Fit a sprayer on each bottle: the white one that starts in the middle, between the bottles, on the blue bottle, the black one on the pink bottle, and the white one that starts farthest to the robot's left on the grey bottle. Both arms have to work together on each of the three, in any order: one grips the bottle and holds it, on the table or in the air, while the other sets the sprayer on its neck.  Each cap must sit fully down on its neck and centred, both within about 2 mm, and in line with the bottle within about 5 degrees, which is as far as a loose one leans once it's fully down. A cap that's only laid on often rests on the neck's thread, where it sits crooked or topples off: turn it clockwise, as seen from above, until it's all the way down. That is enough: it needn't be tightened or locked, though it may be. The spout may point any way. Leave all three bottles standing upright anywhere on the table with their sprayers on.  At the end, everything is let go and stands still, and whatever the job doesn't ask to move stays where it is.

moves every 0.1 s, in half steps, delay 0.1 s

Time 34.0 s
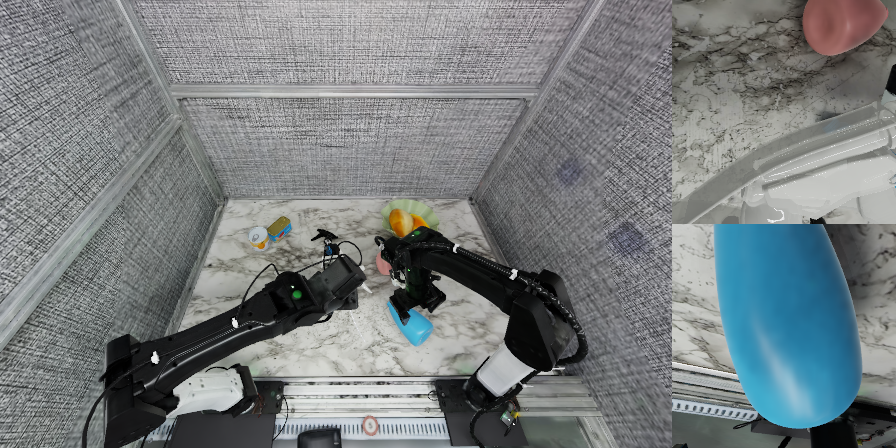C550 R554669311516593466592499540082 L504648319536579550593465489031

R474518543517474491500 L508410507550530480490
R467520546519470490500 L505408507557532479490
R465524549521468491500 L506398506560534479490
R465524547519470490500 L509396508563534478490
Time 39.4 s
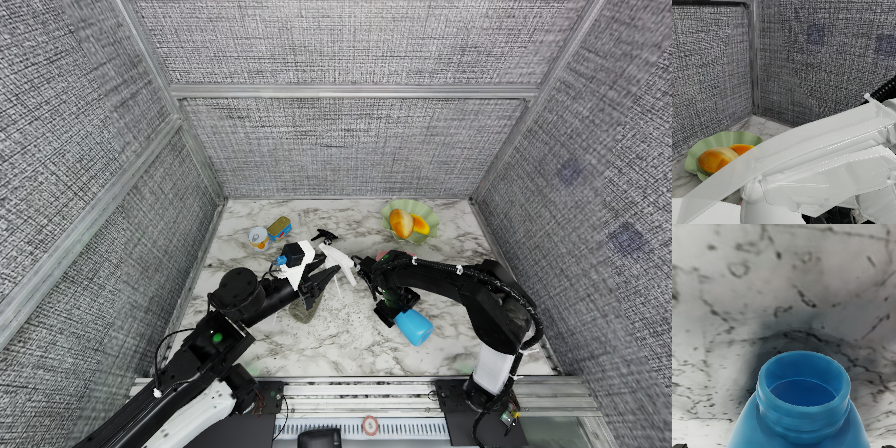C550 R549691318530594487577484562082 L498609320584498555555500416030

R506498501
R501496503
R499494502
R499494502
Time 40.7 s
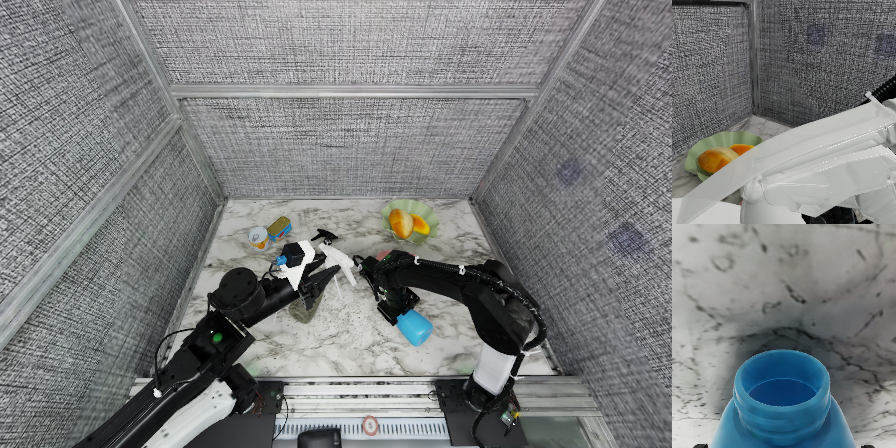C550 R549691318530595487577484562065 L498609320584498555555500416030

hold
R495470497497500501490 L493494501
R489442496498498503490 L482486499
R484416496497496505490 L476480498
R489428491497496505490 L479482497499502502490
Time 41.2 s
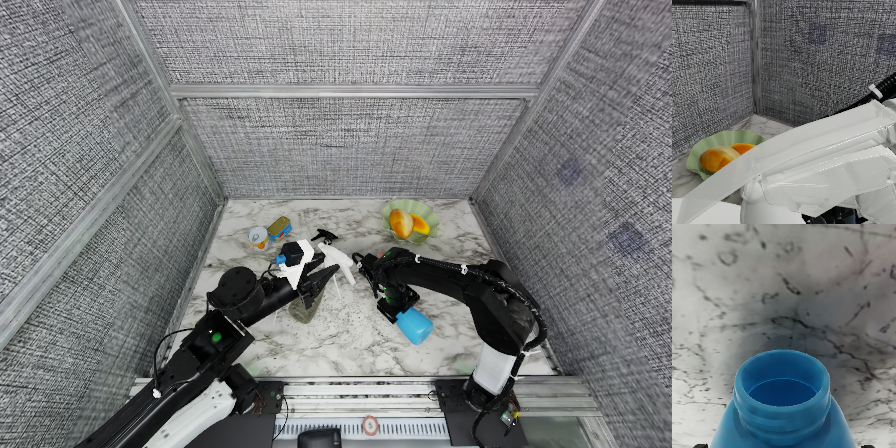C550 R548687319530595487577484562065 L497609321583498555555500417030

R477448492504492518490 L493492496500502500490
R464472494508486530490 L505500498503500499490
R450478495514480540490 L517516498500500500490
R437480497517478548490 L526528499497502501490
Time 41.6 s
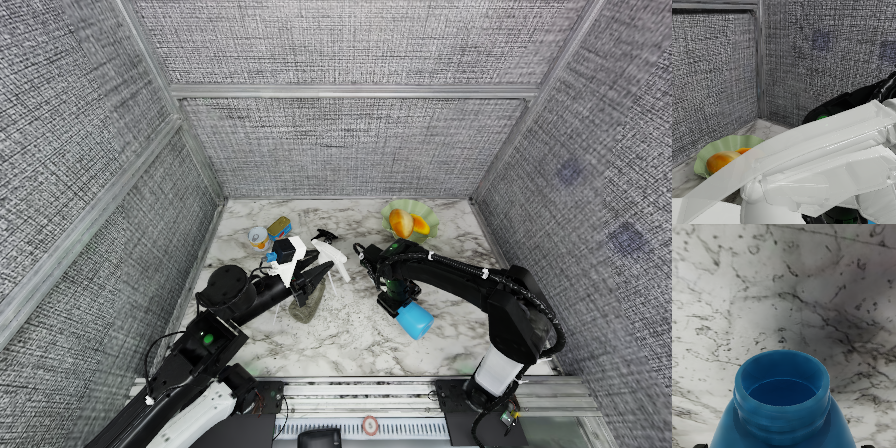C550 R546678320522597491576488564065 L495606320583496556556501417030

R430480498519476552490 L521530503
R425480499520474555490 L511526509
R423478498522472556490 L502516508
R420474499523472557490 L500510504
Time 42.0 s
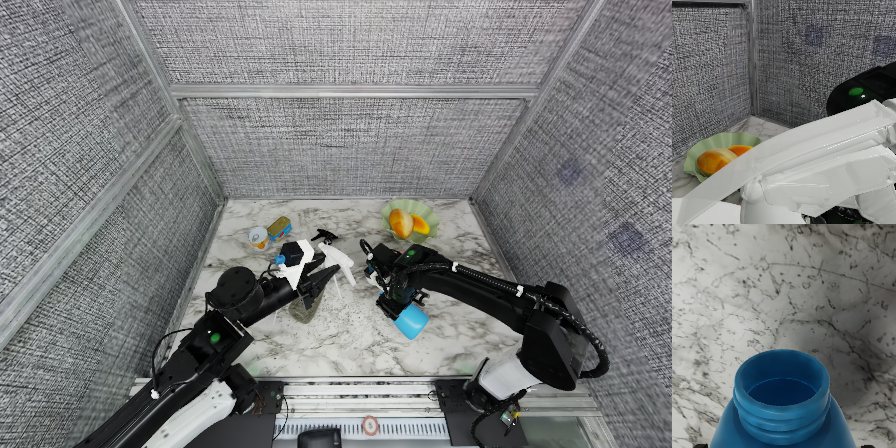C550 R540674319501600502571498571065 L498608320584498554554500416030

R419470501522472558490 L501510503
R419468501524472559490 L501508503
R417466501524470559490 L502504501
R415464500526470560490
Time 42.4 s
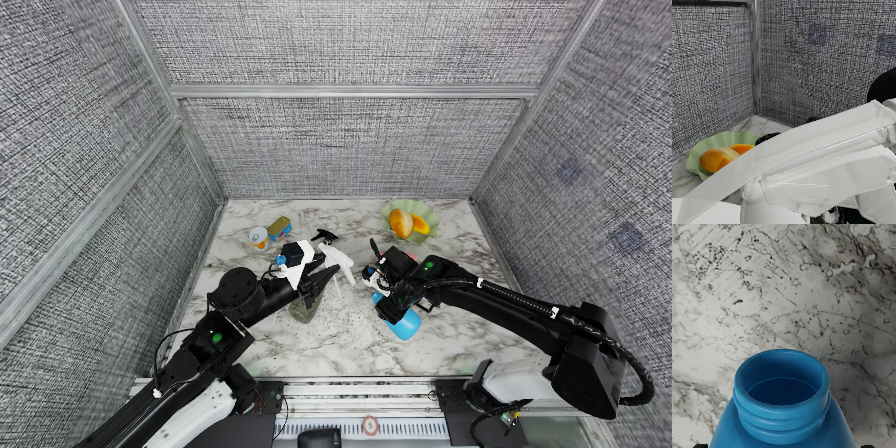C550 R534671317478597510562506578065 L498609320583497555555500417030

R412460501525470562490
R412456501527470563490
R413450499528470564490
R415446500530468565490
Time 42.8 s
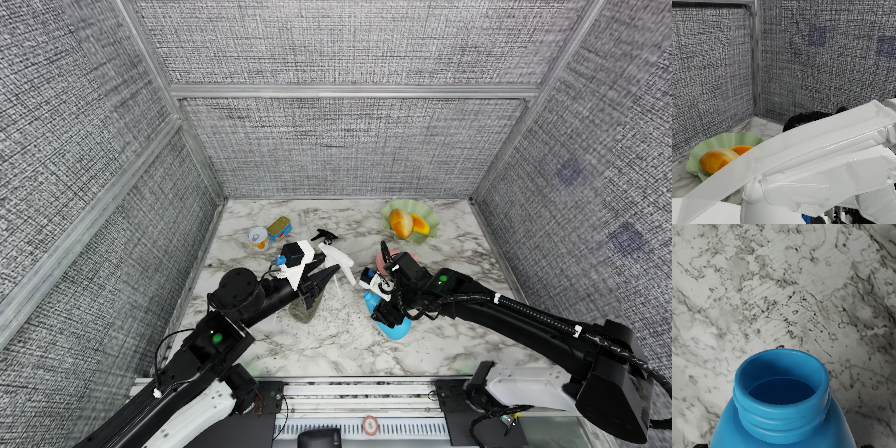C550 R527668316455588515551512585065 L498609320583497555555501417030

R415442500529468567490
R415438500531468568490
R417434501531468568490
R420430499533470569490
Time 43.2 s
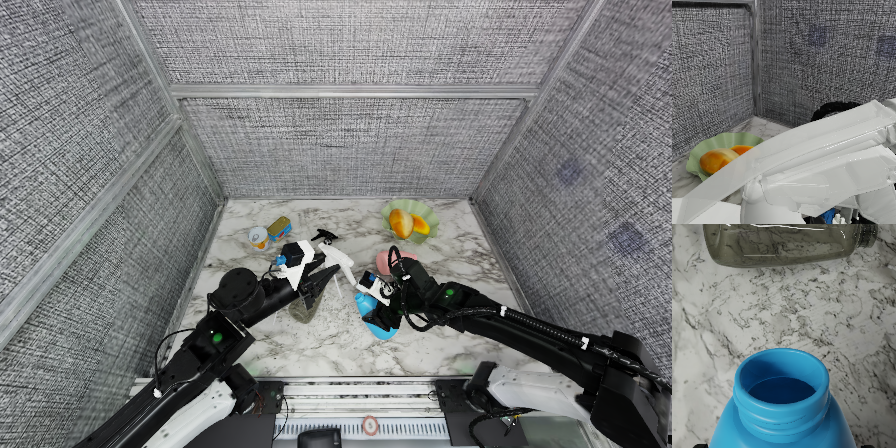C550 R520666314434574515537514592065 L498609320583497555555500417030

R423424498534470570490
R426420497536470571490
R430414495538470572490
R432414494538470572490
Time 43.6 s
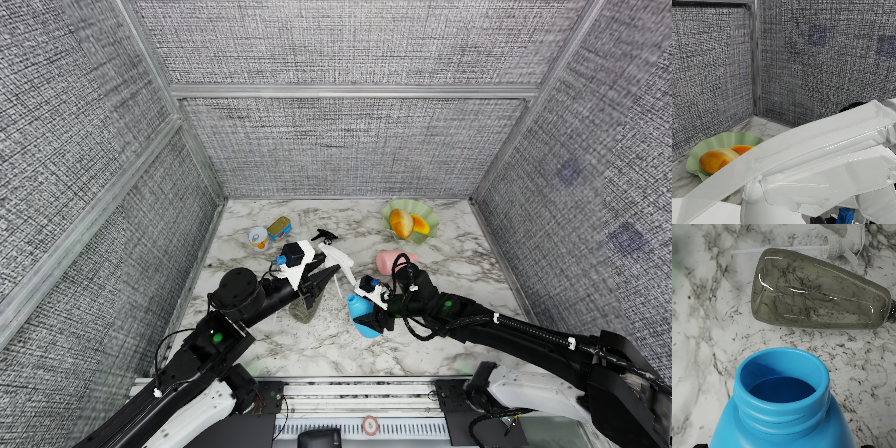C550 R512662313417554514523511597065 L498609320583497555555500417030

R435426489534468570490
R442434486531468568490
R454436484526474556490
R466438483522480547490
